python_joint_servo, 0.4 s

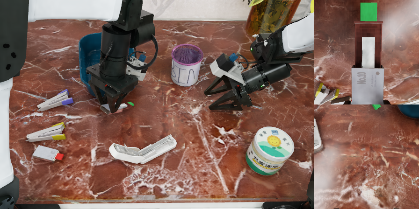R joints 5 113 59 -37 -58 -91, 300 -136 49, -9 84 -53, 100 9 -1, 50. L joints -37 114 88 -79 -1 2, 248 122 85, -21 17 -96, -63 -78 0, 30. Camera -164 24 571, 65 -2 -76, -1 -100 2
right.servo_j([0.084, 1.980, 1.037, -0.653, -1.005, -1.580])
right.gripper.move(0.050)
left.servo_j([-0.645, 1.982, 1.533, -1.387, -0.013, 0.037])
left.gripper.move(0.030)

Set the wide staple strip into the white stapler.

right.gripper.move(0.049)
left.servo_j([-0.642, 1.946, 1.504, -1.384, -0.014, 0.040])
left.gripper.move(0.028)
